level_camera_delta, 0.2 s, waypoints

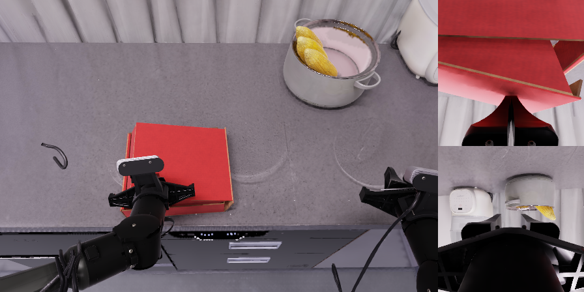R 338 511 246, 18 41 90, -98 0 19, 27. L -134 598 280, -10 64 76, -99 0 -13, 0. Camera 711, 0 85 52, 100 0 0

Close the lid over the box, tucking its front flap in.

R500500500500500500500 L501503498499500499500
